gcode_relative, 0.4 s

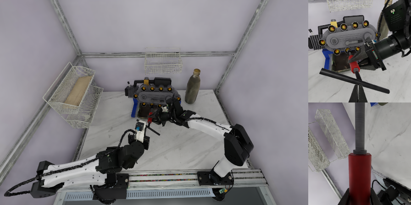R 306 73 214, 19 86 -47, -42 -36 -83, 24. L 186 98 300, 91 -33 -25, -35 -94 -2, 0. Camera -118 58 881, 64 -1 -77, -2 -100 0

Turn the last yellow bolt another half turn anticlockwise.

T1 G91 G1 X-0.6 Y27.9 Z0.5 A-0.9 B1.6 C-1.6 S0.0
T2 G91 G1 X12.6 Y40.0 Z1.6 A2.1 B3.7 C0.0 S0.0
